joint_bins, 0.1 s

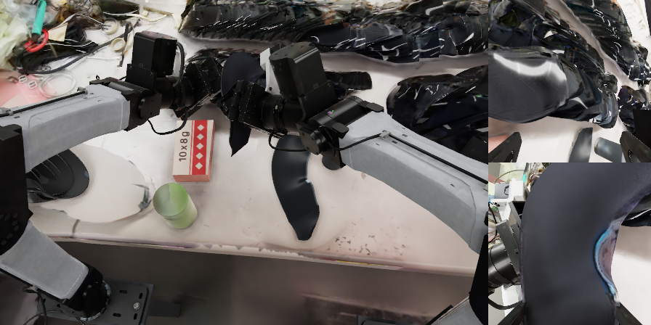R joints 41 103 75 -10 -18 48, 355 70 179, 37 72 -59, 18 -68 -71, 70. L joints -15 99 60 -2 18 -49, 437 132 123, 61 -47 -64, 18 -70 69, 94. Camera 6 -11 699, 42 9 -90, 14 -99 -3

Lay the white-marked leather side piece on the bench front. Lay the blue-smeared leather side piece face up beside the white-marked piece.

133 131 132 117 139 124 137 129 127 134 111 122 134 254
